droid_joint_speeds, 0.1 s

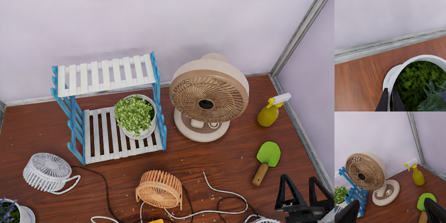R joints 2 10 19 -9 10 25, 234 -325 257, 99 -13 0, -12 -90 -42, 93. L joints 25 63 36 -25 -19 -44, 243 472 104, 38 53 -76, 91 -34 22, 6. Camera 161 12 807, 49 -10 -86, -19 -98 1

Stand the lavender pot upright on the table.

[0.00, 0.00, 0.00, 0.00, 0.00, 0.00, 0.00, 0.02, -0.03, 0.01, -0.02, -0.01, 0.01, 0.61]
